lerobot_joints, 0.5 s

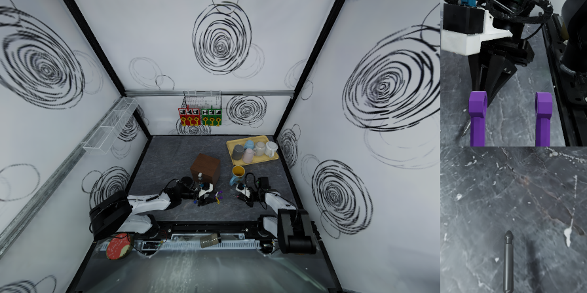R joints -2 67 17 -26 -48 -61, 174 -188 40, 20 73 -65, 92 -37 -13, 13. L joints -51 79 25 33 39 8, 140 -38 149, -3 -96 -27, -100 1 9, 40. Camera -121 -57 892, 64 -1 -77, -1 -100 1
{"right_j1.pos": -2.3, "right_j2.pos": 67.1, "right_j3.pos": 17.4, "right_j4.pos": -25.7, "right_j5.pos": -48.1, "right_j6.pos": -60.7, "right_grip.pos": 14, "left_j1.pos": -50.8, "left_j2.pos": 78.9, "left_j3.pos": 24.8, "left_j4.pos": 33.1, "left_j5.pos": 38.9, "left_j6.pos": 8.1, "left_grip.pos": 42}

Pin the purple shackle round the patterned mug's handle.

{"right_j1.pos": -18.9, "right_j2.pos": 68.6, "right_j3.pos": 20.9, "right_j4.pos": -38.2, "right_j5.pos": -60.1, "right_j6.pos": -58.4, "right_grip.pos": 0, "left_j1.pos": -63.2, "left_j2.pos": 81.7, "left_j3.pos": 34.4, "left_j4.pos": 14.4, "left_j5.pos": 4.8, "left_j6.pos": -6.2, "left_grip.pos": 30}
